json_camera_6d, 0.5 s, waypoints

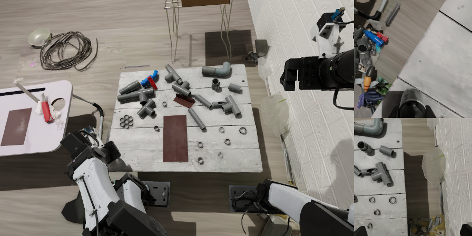R 310 -94 436, 11 -6 99, 99 1 -11, 95. L -262 136 702, -10 6 99, 85 -52 12, 27. Camera 700, -11 -40 -91
{"right": {"position": [0.310, -0.094, 0.436], "rotation": [0.003, -0.998, -0.063, 0.993, 0.010, -0.114], "gripper": 0.095}, "left": {"position": [-0.262, 0.136, 0.702], "rotation": [-0.521, -0.854, -0.003, 0.848, -0.517, 0.118], "gripper": 0.027}}

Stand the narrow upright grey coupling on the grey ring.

{"right": {"position": [0.310, -0.094, 0.436], "rotation": [0.003, -0.998, -0.063, 0.994, 0.010, -0.113], "gripper": 0.095}, "left": {"position": [-0.263, 0.133, 0.701], "rotation": [-0.529, -0.848, -0.011, 0.841, -0.526, 0.129], "gripper": 0.020}}
